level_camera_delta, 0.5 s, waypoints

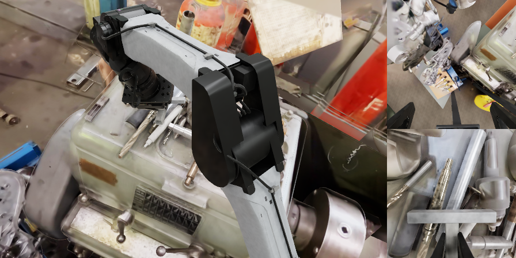R 12 490 410, 37 90 25, 93 -34 -15, 16. L -328 254 110, -11 89 45, 96 -2 29, 94. Camera 558, 14 80 58, 98 -18 0

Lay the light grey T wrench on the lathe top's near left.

R460464480500470513484 L500500500500500500501
